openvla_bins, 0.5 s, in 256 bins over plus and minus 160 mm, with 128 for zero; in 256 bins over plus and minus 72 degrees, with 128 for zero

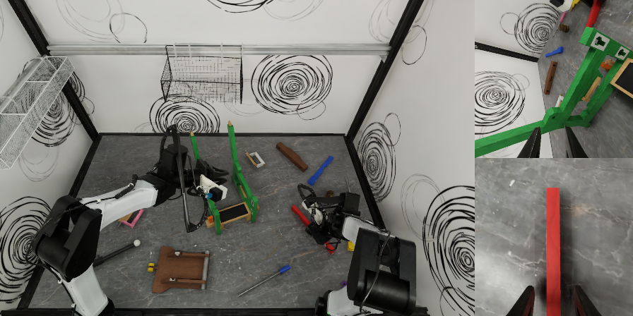R 262 240 941, -28 22 93, 83 -43 35, 38. L -44 60 876, 85 -1 52, -22 90 37, 26. Camera 897, 1 -64 -77

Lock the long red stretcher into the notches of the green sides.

128 128 128 128 128 127 0 128 128 128 128 128 128 71
